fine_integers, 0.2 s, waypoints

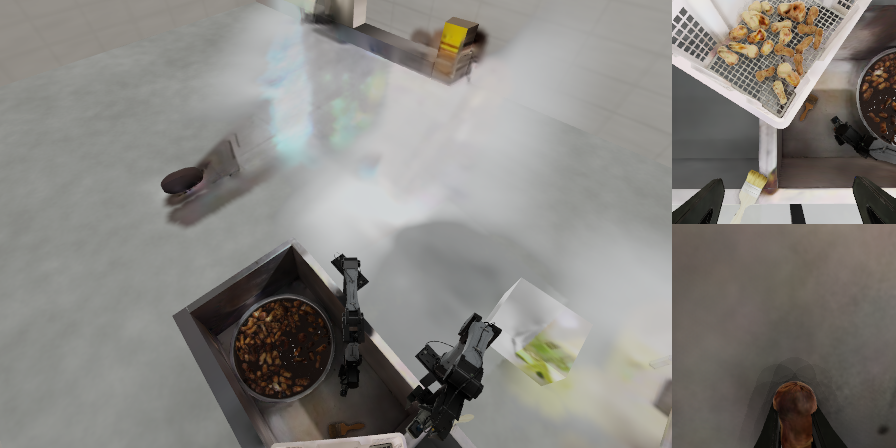R 288 37 -380, 25 10 -96, 56 -83 6, 20. L 275 345 313, 49 -1 -87, 1 -100 2, 92. Camera 532 257 1447, -37 -47 -80, -78 62 0
28759,3695,-37976,-29544,-9156,-4184,1972,27498,34451,31252,30271,222,7856,9220

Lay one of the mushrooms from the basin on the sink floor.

28624,3744,-37975,-29512,-9104,-4109,1802,27501,34448,31266,30269,218,7864,9220
